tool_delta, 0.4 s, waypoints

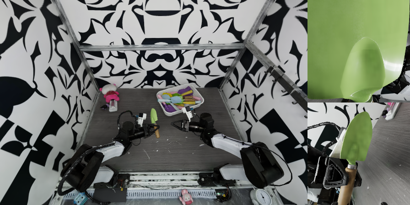R 117 689 388, -96 13 23, 23 83 50, 43. L 19 707 372, 93 10 36, 18 -96 -19, 22. Camera 884, 0 78 63, 100 0 0

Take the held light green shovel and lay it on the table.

R545561482472484448501 L491478482531486499478
